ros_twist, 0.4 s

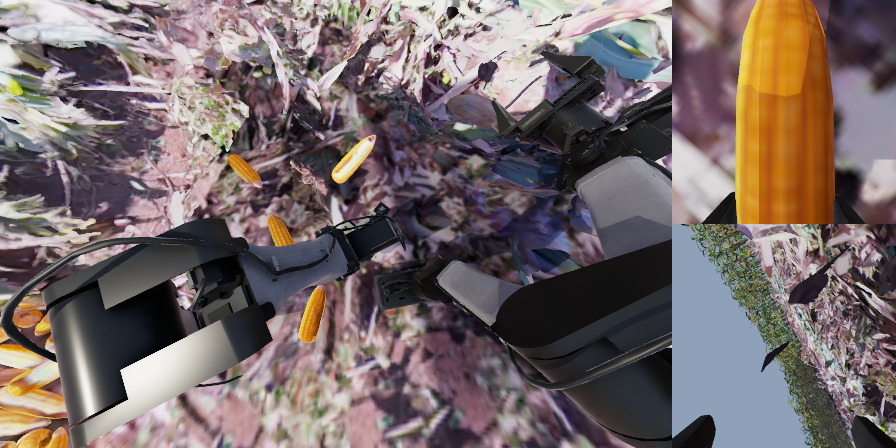R 317 -416 434, 97 18 -18, -23 39 -89, 80. L 142 -137 140, 26 -36 -89, -77 -64 3, 50. Camera 48 -14 715, 24 -11 -96, -18 -98 7

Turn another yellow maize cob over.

right_twist: {linear: {x: -0.001, y: -0.017, z: 0.005}, angular: {x: 0.00, y: 0.01, z: -0.05}}
right_gripper: {position: 0.081}
left_twist: {linear: {x: -0.003, y: -0.002, z: -0.024}, angular: {x: -0.01, y: 0.00, z: 0.00}}
left_gripper: {position: 0.035}
